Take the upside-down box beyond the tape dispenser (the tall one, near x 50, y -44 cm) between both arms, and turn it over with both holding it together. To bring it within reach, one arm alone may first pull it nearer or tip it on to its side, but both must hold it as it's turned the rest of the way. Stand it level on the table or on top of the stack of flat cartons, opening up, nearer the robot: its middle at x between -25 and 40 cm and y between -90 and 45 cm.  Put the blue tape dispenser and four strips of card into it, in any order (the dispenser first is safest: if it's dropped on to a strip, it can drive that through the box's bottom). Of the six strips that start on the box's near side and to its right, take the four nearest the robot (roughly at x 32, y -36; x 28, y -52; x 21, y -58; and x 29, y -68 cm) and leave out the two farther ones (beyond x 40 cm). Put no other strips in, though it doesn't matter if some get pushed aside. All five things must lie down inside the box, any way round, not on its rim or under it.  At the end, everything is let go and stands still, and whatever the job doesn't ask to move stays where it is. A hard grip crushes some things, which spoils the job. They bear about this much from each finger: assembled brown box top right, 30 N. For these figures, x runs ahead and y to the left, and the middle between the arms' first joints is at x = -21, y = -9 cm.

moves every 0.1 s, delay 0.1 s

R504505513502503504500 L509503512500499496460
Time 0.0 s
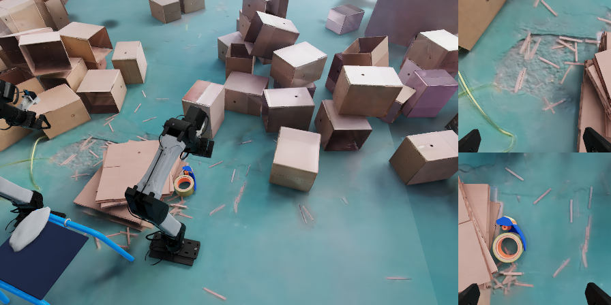C549 R472697420507589545598502480095 L301697458509588546598500480095

R508510526503506507500 L519506523500498491460
R511515538505509511500 L526509534500496487460
R509513532504508509500 L523506528501497489473
R509511533506508510500 L525503528502496487482
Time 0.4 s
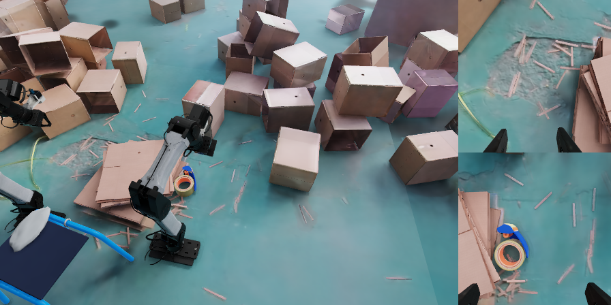C549 R475701426505589545596507475095 L304700464513589544598495482040

R509508536508509511500 L528501530503496486495
R512511542508510513500 L533504536502496484500
R509510533506508510500 L526503529502497487500
R509509534507508511500 L526501530503496486500
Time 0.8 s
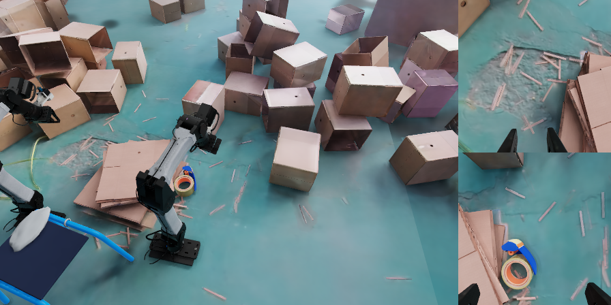C549 R478705436501588548593517467095 L311704472520587544598485485029

R509507536509508511500 L528498531504496485500
R512510542509510513500 L534500536503496484500
R509509534507508510500 L528501529502497487500
R509509535508508510500 L528499530503497487500
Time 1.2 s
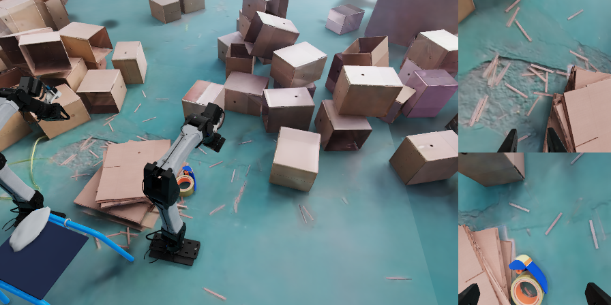C549 R481710445497585552588528460095 L318707480527585545596474490029

R510505537509508511500 L529495532504496485500
R513509542510509513500 L534496538504496483500
R511508533507507510500 L528496530503497486500
R511505535509507510500 L528496531504497486500
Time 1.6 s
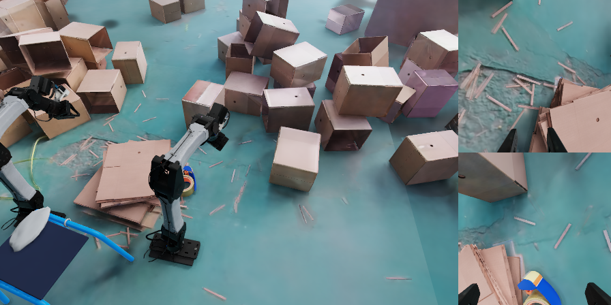C549 R484715454493582556581538455095 L325710489534582546593464494029

R511501538511508510500 L530494532504497485500
R514503545512509512500 L535495538505496483500
R512503536509507509500 L529495530504498487500
R512502537509507510500 L529496530503497486500
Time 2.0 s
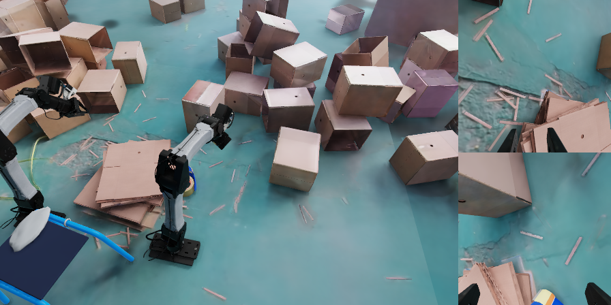C549 R487720464490579561573548451095 L333713497541577548589454498029

R512500539511508510500 L530493533504497485500
R515501545512509512500 L535494539505497483500
R512501535510507509500 L529495530504498486500
R512502536510507510500 L529496529503498485500
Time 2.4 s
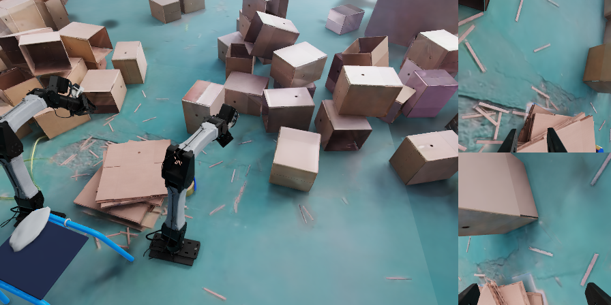C549 R490724473488574566564557448095 L340716506547572550583445502029

R513501538511507510500 L531493532504497484500
R515503545512508512500 L536494538505497482500
R512502535510506509500 L530494529504498486500
R512503535509506509500 L530495529504498486500
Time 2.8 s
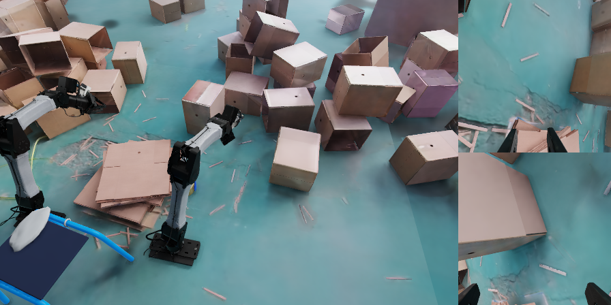C549 R493728483486569571553566447095 L347719514553566553576435505029

R512500537511507510500 L531492532505498484500
R514501545512508511500 L535492538506497482500
R510502534510506509500 L529494529505499485500
R509504535510506510500 L530496528504499485500
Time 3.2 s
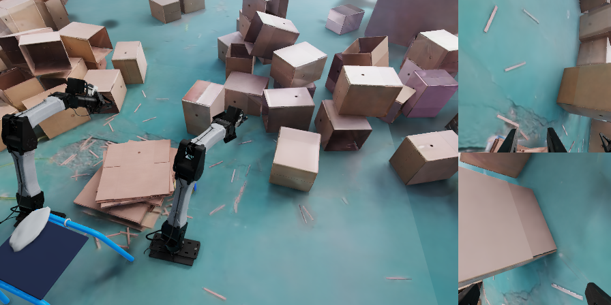C549 R497732492486563577543574447095 L354721522558559556567427508029

R509502537511506510500 L532493531505498483500
R510502545513507511500 L536493537506497481500
R510506548513508512500 L539497538506497479500
R508508548513508513500 L539499537505497479500
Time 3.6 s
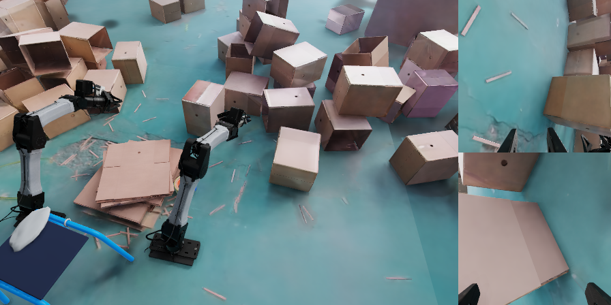C549 R501736502486556582530581450095 L362725531563551559557418510029

R504506546514507513500 L536496534506497479500
R501503548515507513500 L536493534507497478500
R499502550516507513500 L536492533508497477500
R499499545515507511500 L533491530508497479500
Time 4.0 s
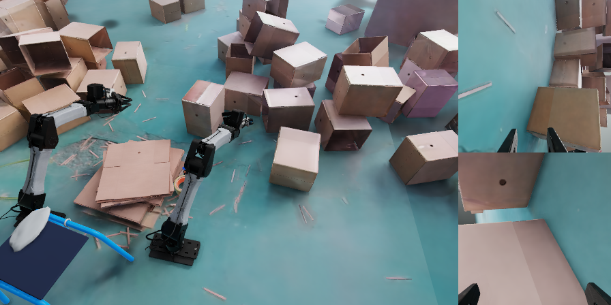C549 R504743514488547588515588455095 L372730541568539563541410511029

R497501543515507511500 L531493526507497479500
R497501538515508510500 L527493523507497481500
R498499536515508509500 L524491522508497482500
R498498528512506507500 L518490517507497485500
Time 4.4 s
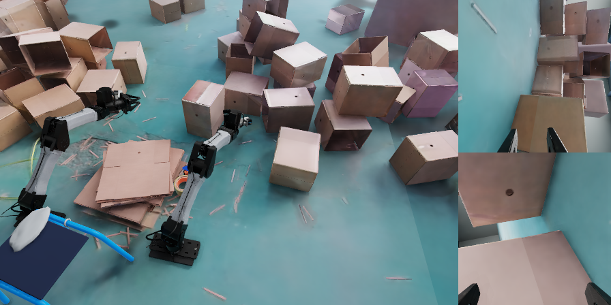C549 R503746526489535593501594465095 L381733549571525566524404510029

R497495524511506505500 L514491513506497487500
R497493521511505504500 L512490510506497488500
R497493519511505503500 L511490510507497489500
R496496517510504503500 L511492508506497490500
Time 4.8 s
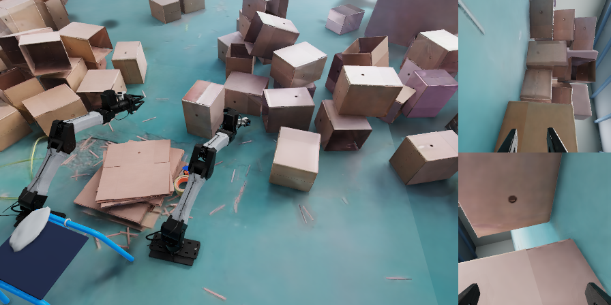C549 R503747532493528596494596472095 L385734552571515568514401508029

R496499515508504502500 L510494507505498491500
R496499514508503502500 L510494506505498492500
R496498513508503502500 L509494506505498492500
R495498513508503502500 L509494505505498493500
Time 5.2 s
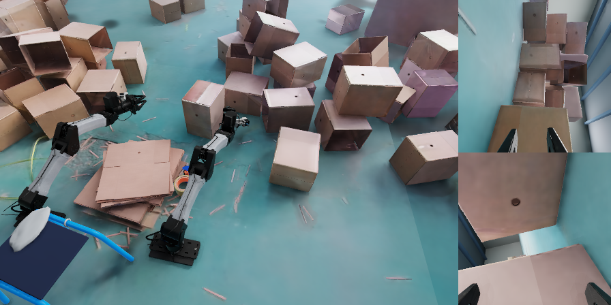C549 R502748535495522597489597477095 L387735554570509570507400506029

R496498510506503501500 L507494503505499494500
R496497507505502500500 L506494502504499496500
R497496505504501499500 L504494501504500497500
R498496504504501499500 L504493501504500497500
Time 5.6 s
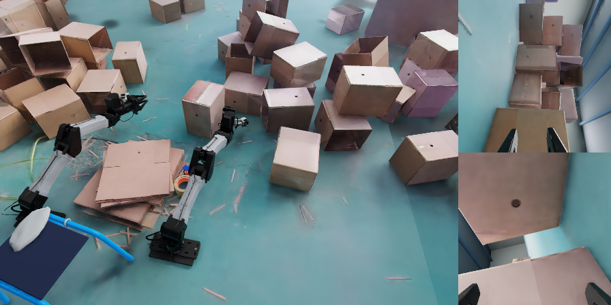C549 R502749537497520598487597480095 L388735555570506571503400506029

R498496504504500498500 L504494501504500498500
R497496504504500498500 L504495501503500498500
R497497504503500499500 L504497500
R497500502 L503498499
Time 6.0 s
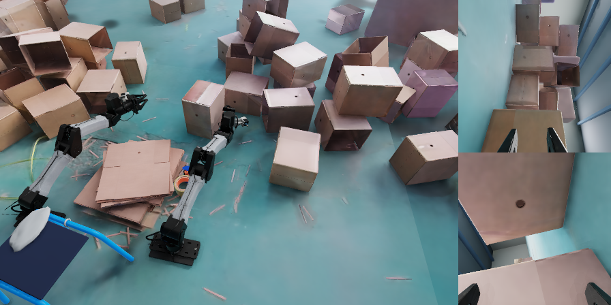C549 R502748538497518598487598482095 L388734556570504572502400504029

R498501501 L502498499
hold
R501502500
R501503499
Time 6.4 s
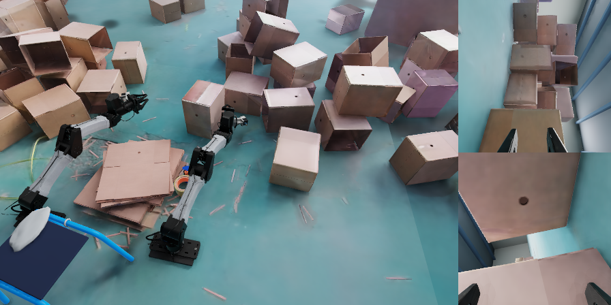C549 R501747538497516599488598484095 L389733555570502571501400502029

R501502500
R501502499
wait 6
R490501502499498500500 L505501495
R479500505500497500500 L510501490
R469499508500496500500 L515501485
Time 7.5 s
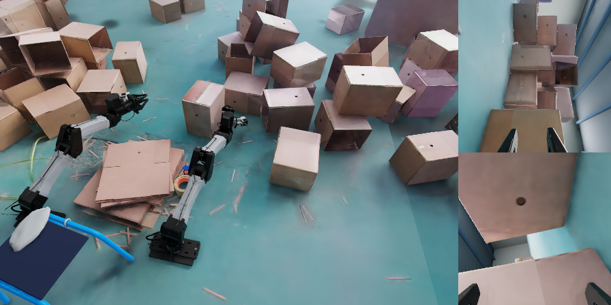C549 R501748538497516599488598483095 L389734555570503572501400503029

R461499510500495500500 L520493482
R459498510500495500500 L515475486504500498500
R458498509500495500500 L508460492507499497500
R457499509500494500500 L500454497508499496500
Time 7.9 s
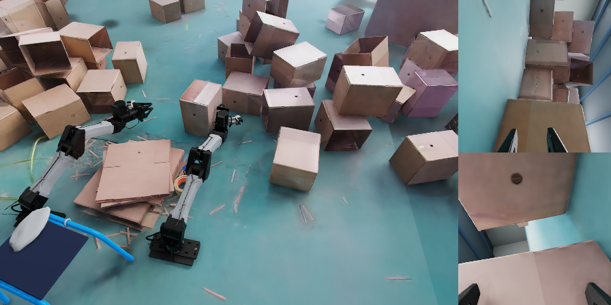C549 R493748541495516599489598483095 L395745550570510571504401509029

R455499508499494500500 L497455499508499497500
R455499508499494500500 L497459499506499497500
R456499507499495500500 L497464499505499498500
R456499507499496500500 L498468499505500498500
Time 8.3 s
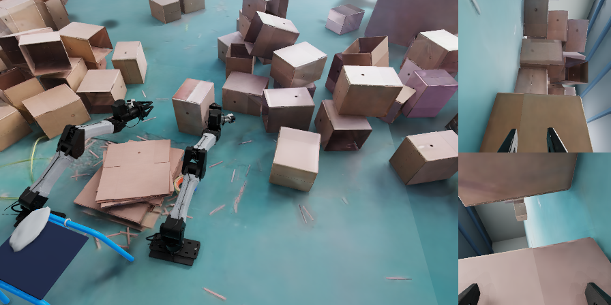C549 R482748544491516598490598483095 L395741550570506571503400506029

R456500506499496501500 L499477499504500498500
R456500506499496501500 L500491499
R457500505499496501500 L500504500
R457500504499496501500 L500511500
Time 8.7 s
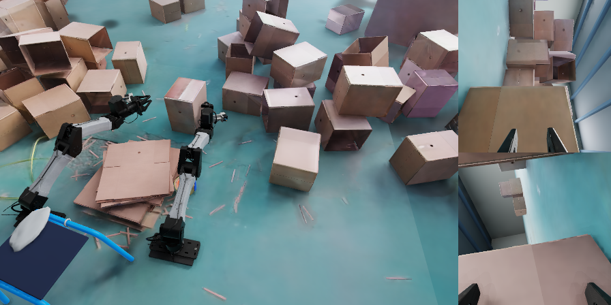C549 R470748546489516598490598483095 L395731550570500572500400501029

R457500504499496500500 L500509501
R457501503498496500500 L500509501
R456500502499496500500 L500508501
R456500502499496501500 L500507501
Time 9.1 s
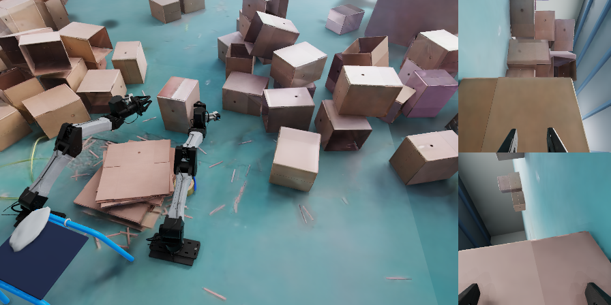C549 R460748547487516598491598482095 L395732550570501572500400501029

R455500501499496501500 L500507501
R466501500498497501500 L500507501
R478501500498497500500 L500507501
R497501500498499500500 L500507500
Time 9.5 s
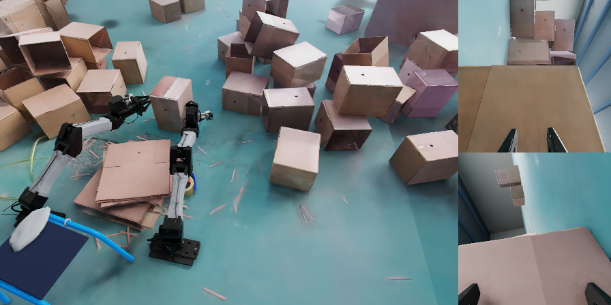C549 R449748548485516597491598482095 L395732550570501572500400501029

R511500500499501500500 L500506500
R510488491503499499489 L500506500
R504477483507498497489 L500506500
R504473484507498497494 L500505500
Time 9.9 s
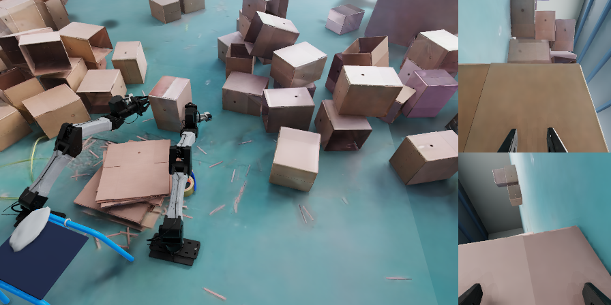C549 R449754546484520597491597478087 L395732550570501572500400501029

R502439488515497496500 L500505501
R501428490518496495500 L500505500
R501432487517496495500 L500505501
R502438492516497495500 L500504501
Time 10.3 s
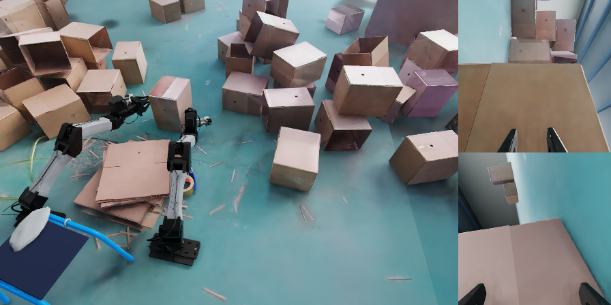C549 R448752540482518597493598480084 L395732550570501572500400502029

R502442493515497495500 L500503501
R502447493513498496500 L500501500
R502452491512498496500 L500497500
R502451492512498496500 L500495500
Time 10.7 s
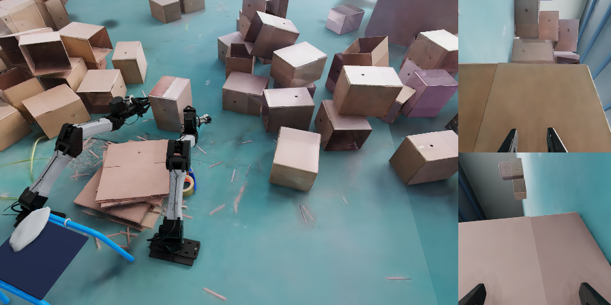C549 R448747538481513597495599485084 L395735550570503572501400503029

R503449493512498496500 L500495500
R503450494512498496500 L500495500
R503450494511498496500 L500495500
R503452494511498496500 L500495500
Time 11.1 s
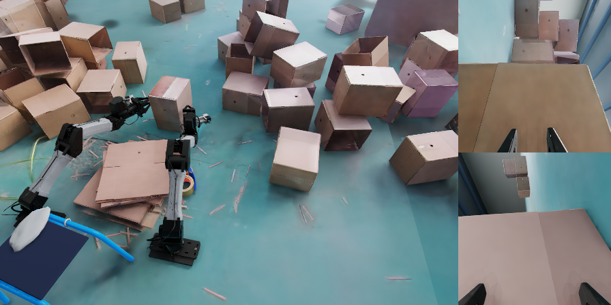C549 R447744536480510597496599489084 L395735550570503572501400503029

R503456496510498496500 L500495500
R503459497509499497500 L500495500
R503462498508499497500 L500495500
R503463498507499497500 L500496500
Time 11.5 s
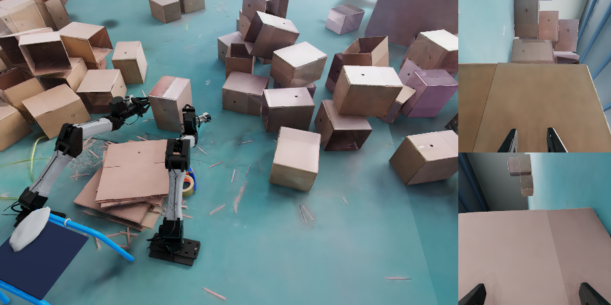C549 R447742535480508598497600491084 L395734550570503572501400503029

R503463498507499497500 L499497500
R503463498507499498500 L500497500
R503466498507499498500 L500497500
R502477499505500499500 L500497500
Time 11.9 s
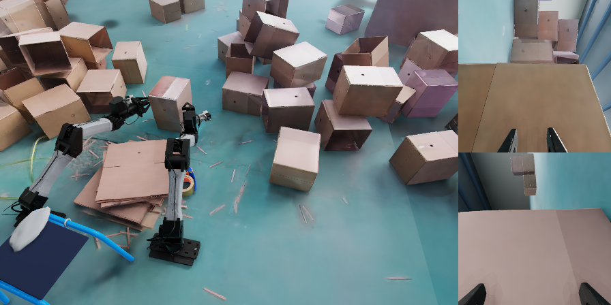C549 R447737535479505598498600494084 L395734550570503572501400503029

R501492500 L499498500
R499506500 L499498500
R499510501 L500498500
R499510501 L500498500
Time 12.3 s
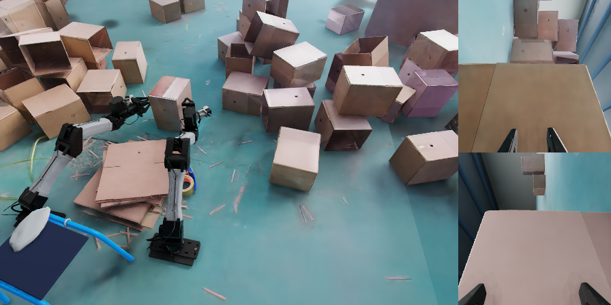C549 R448730535479500598500600499084 L395734550570502572501400502029

R499510501
R499510501 L500498500
R499510501 L500498500
R499509501 L500498500
R499509500
R500509500
R500509500
R500509500
R500509500
R501508500
R500507500
R500505500
hold
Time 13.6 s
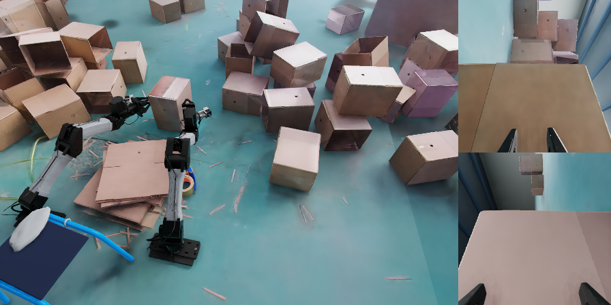C549 R448732535479502598499600498084 L395734550570502572501400502029

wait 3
R494499500500498500500 L507499496500501500500
R487499500500497500500 L514499491500503500500
R483499499500496500500 L520499487500504500500
R479498499500495500500 L522499486500504500500
R479498499500495500500 L522499486500504500500
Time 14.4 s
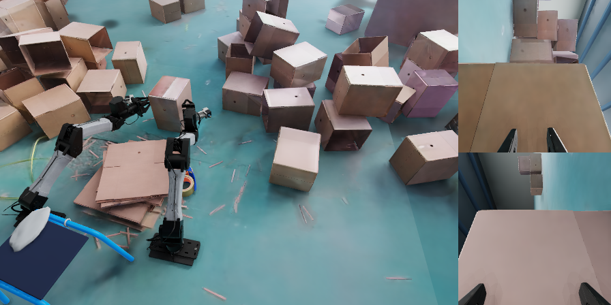C549 R447733535479502598499600498084 L396734549570502571501400502029

R478498499500495500500 L522499485500505500500
R480497499501495500500 L519499487500505500500
R480497499501494500500 L516499489500504500500
R478497498501494500500 L515499489500505500500
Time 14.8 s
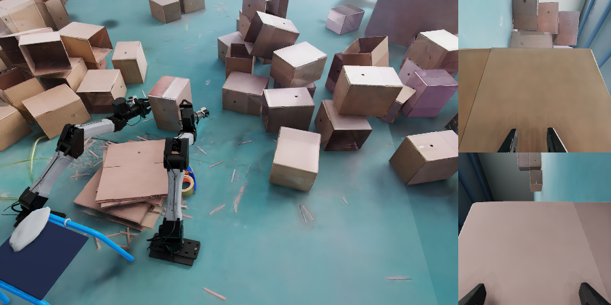C549 R444733534477503597499600497084 L401734546572502569501400502029

R475497498501493500500 L516500488500505500500
R474497498501493500500 L517500487500506500500
R474497498501493500500 L518501487500506500500
R473498498501492500500 L519500486500506500500
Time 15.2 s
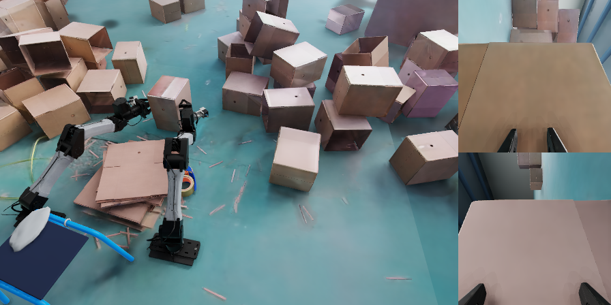C549 R443733534476502597499600497084 L402734546573502568501400502029

R473497498501492500500 L519500486500506500500
R473497498501492500500 L519500486500506500500
R473497498501492500500 L519500486500506500500
R473497498501492500500 L519500486500506500500
R473497498501492500500 L518500487500506500500
R474497498501493500500 L517500487500506500500
R475497498501493500500 L517500487500506500500
R475497498501493499500 L516500488500505500500
R471497497501492499500 L525500481500509500500
R468497496501491500500 L533500474500512500500
R464475492501486500500 L527478470500515500500
R462453487501481500500 L521457466500519500500
R459433481501476499500 L516436460500523500500
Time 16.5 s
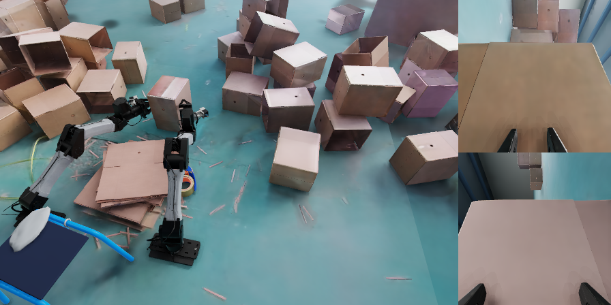C549 R443733535475503597499600497084 L402733546573503568501400503028

R458435480502477499500 L516438460501523499500
R460442481504479499500 L518445464504520498500
R460438477504477499500 L515441461505521498500
R459444470504472498500 L511448455505525499500
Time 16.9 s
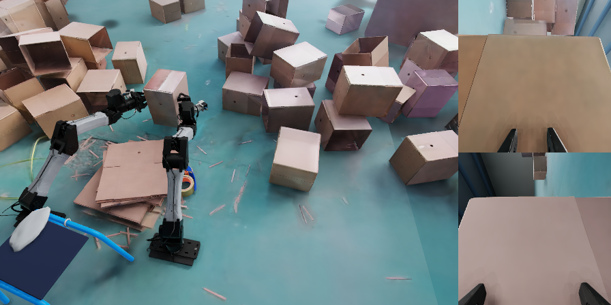C549 R441721533467502594499600497084 L400721543578504562502400504028

R456438462506466497500 L506442448508530498500
R458443465508470497500 L508446452509526497500
R458445462511469496500 L505449451513527497500
R459453459513469494500 L503457449515527497500
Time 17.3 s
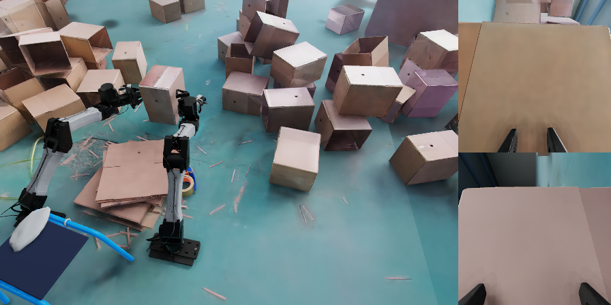C549 R438712528452500587499600499084 L397712538586503550501400503028

R459458454515466492500 L500463445518529498500
R460458450518465491500 L498462442521530497500
R462457447522467490500 L498461441525530497500
R464458446525469489500 L497461440528529497500
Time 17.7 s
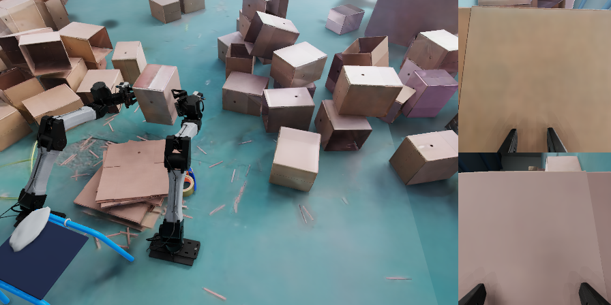C549 R434707522433496574502600506084 L393708530594498534500400495028

R466462446527472487500 L497464441530526498500
R468466448529474486500 L497468442532524498500
R471468450530477485500 L498470445533523499500
R474471453531479485500 L499472447535522499500
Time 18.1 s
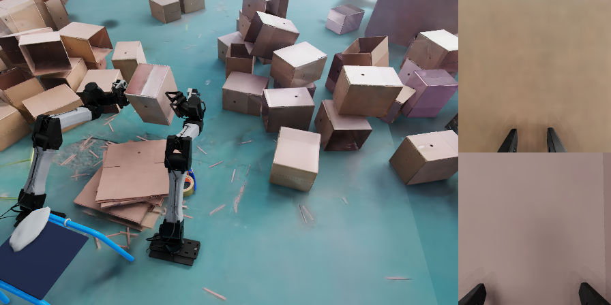C549 R429703511418491556507597525084 L389703520599491514495403475028

R476473454530482485500 L500475447535520501500
R478475456530484485500 L500478446535518501500
R480476456530488485500 L500480444535516502500
R482476457531492485500 L500480444536514501500
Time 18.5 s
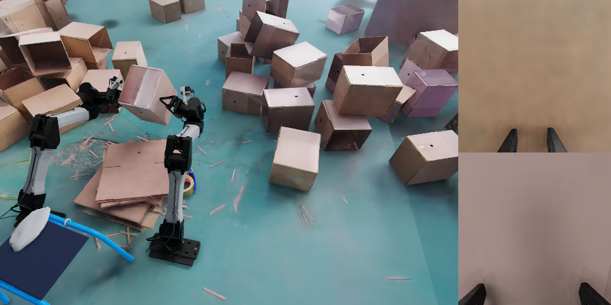C549 R425701500407492537512587548084 L385700511600491497490413452028

R484476458532496487500 L500483444536511500500
R486477461532499489500 L500486445535508498500
R487480463532502491500 L501490450534505497500
R487484466532503492500 L501493455533503496500
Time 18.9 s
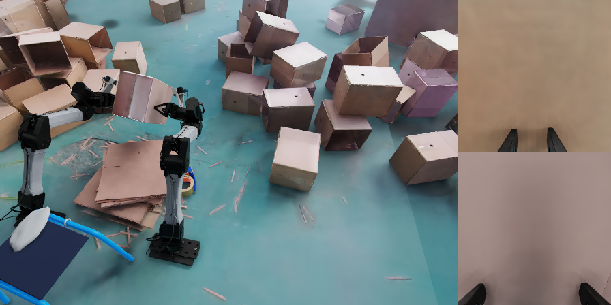C549 R422698487404497526517569571084 L382697497599495484485431429028

R488485469532505492500 L501494459533502495500
R489484471534505492500 L501496461532501494500
R490483473534507492500 L502497464532501494500
R492483475534507492500 L502498466531500494500
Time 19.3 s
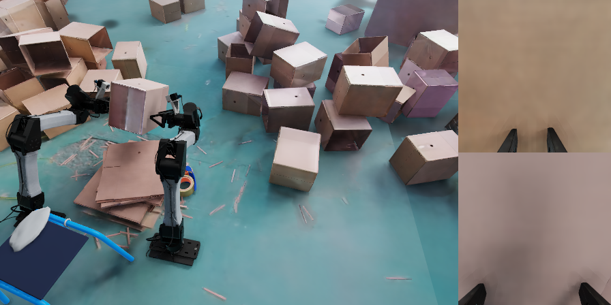C549 R419699475403498523520546586084 L380696486598496480481456413028

R492484477533507492500 L503500469531500494500
R492485479532507491500 L503502471530499494500
R493488480531507491500 L503504474529499495500
R493490482530507490500 L503507477528498495500
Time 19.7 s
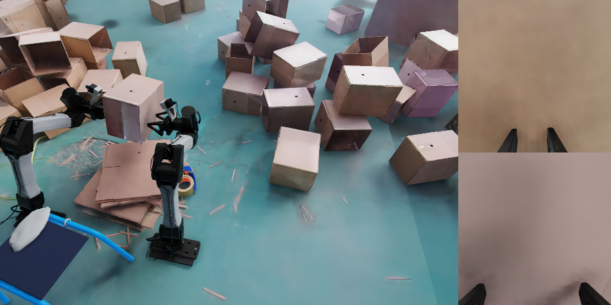C549 R418698467403499523523517596084 L379694477597497477477486404028

R493493484530507490500 L504508480527498495500
R494495486529507490500 L504510482526498495500
R494498488528507490500 L505511485526498495500
R494498489528506489500 L505512487525497495500
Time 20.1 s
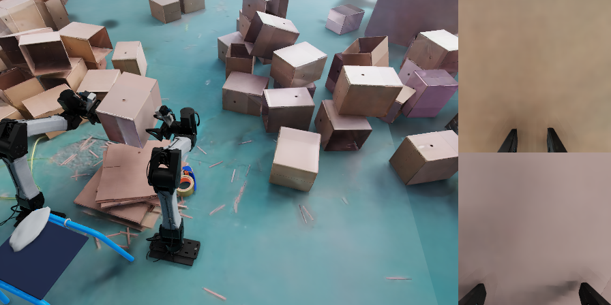C549 R417698461403501525524484596084 L378695470597498475476519405028

R495498490528506489500 L505511488526497495500
R495498490529506489500 L506511488525496495500
R495499489528506489500 L506512489525496496500
R495499490528505488500 L506512490525496496500
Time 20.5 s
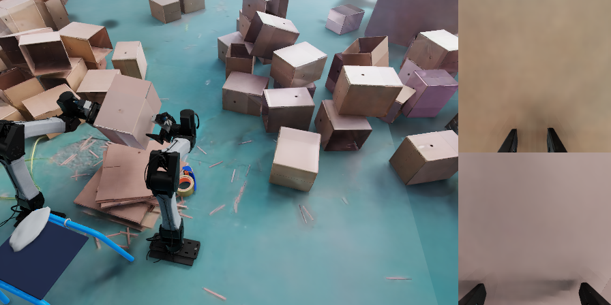C549 R417700459404503527523460589084 L377696467597499474477543413028

R496498490529505488500 L507514492525495496500
R496498488529504488500 L507516492524494496500
R496500486529504488500 L507519493524494496500
R496500486529504489500 L508519494524493497500
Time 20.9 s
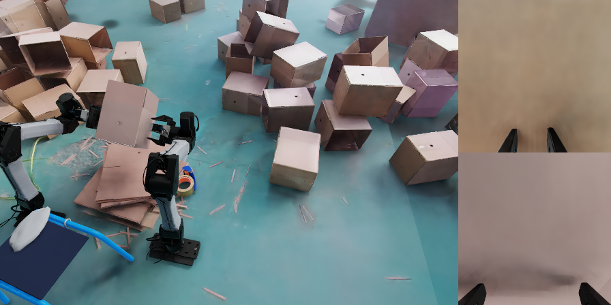C549 R417702457405505530520436574084 L377697464596500473481568429028

R496503486529503489500 L509521496524492497500
R496504485530502489500 L509523496524491496500
R496508485530501490500 L508526497525489496500
R495510484530500490500 L508527497526488496500
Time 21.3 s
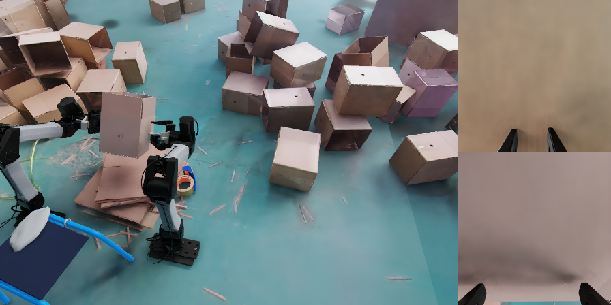C549 R418705455407507536515419556084 L377701460596501474485584448028

R495510484532499490500 L508525497527486496500
R495509485532499491500 L508522496528485495500
R496508486532498492500 L508519496528484495500
R496508487531498492500 L508517495528484496500
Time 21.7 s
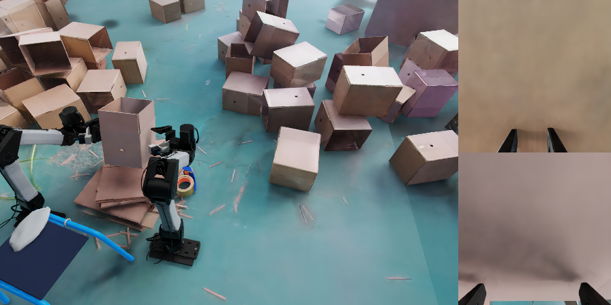C549 R418712452408506539508406534084 L378710457598502481492595469028

R496503490524498494500 L507509498521487497500
R495504492519498496500 L507508496516488498500
R495506492515497497500 L506509496512489498500
R495509491512497498500 L506512494509489499500
